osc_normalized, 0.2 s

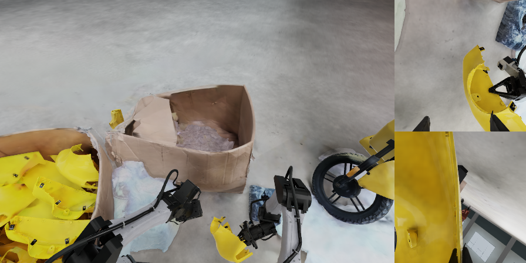R 172 -145 202, -31 86 -41, -65 -51 -56, 3. L 234 50 371, 20 -34 -92, 17 -91 38, 56. Camera -41 24 1194, 67 4 -74, 6 -100 0

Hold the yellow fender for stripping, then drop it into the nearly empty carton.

[0.006, 0.026, 0.011, 0.063, -0.023, 0.029, 1.00, -0.020, -0.073, -0.081, -0.028, 0.029, 0.015, -0.22]
